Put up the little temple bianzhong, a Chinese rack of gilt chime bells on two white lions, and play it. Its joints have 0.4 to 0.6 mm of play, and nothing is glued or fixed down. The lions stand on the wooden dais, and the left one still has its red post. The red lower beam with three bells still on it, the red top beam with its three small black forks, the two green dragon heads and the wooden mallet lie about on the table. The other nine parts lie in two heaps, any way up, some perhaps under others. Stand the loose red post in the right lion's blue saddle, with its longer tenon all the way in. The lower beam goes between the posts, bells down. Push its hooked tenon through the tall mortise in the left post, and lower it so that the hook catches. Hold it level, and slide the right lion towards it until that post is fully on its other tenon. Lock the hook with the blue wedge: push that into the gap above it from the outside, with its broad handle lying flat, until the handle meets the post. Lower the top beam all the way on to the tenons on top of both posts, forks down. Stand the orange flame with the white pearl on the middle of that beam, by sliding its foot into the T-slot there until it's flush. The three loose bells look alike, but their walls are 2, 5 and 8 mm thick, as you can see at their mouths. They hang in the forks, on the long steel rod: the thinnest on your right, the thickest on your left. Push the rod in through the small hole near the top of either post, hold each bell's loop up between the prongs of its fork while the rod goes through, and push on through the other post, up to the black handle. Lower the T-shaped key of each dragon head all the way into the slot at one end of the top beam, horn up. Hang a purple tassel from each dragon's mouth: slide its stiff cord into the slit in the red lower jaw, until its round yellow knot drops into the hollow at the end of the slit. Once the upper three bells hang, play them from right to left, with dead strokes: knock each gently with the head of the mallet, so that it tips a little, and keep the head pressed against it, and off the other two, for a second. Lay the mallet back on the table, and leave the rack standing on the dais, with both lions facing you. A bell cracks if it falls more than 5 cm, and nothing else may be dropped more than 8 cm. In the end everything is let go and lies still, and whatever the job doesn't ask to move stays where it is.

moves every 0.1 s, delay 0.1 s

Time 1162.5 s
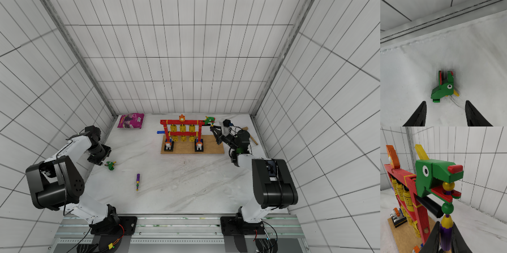C551 R527648372432500573573502568014 L371684338481598506528499596052

R501503499
R501503499500501500517
R501502499500501500517
R501502499500501500514
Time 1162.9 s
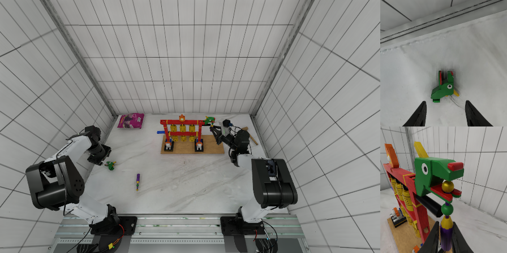C551 R528649372433501574574502567029 L371684338481598506528499596052

hold
hold
hold
hold
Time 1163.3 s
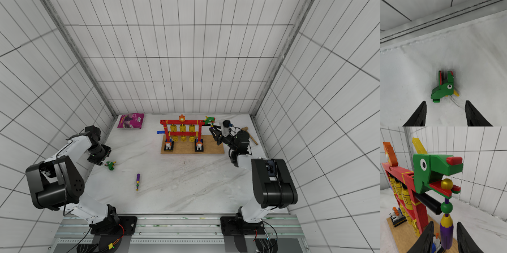C551 R528649372433501574574502567029 L371684338481598506528499596052

hold
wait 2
L497512500
L496522499501501500500
L496524498
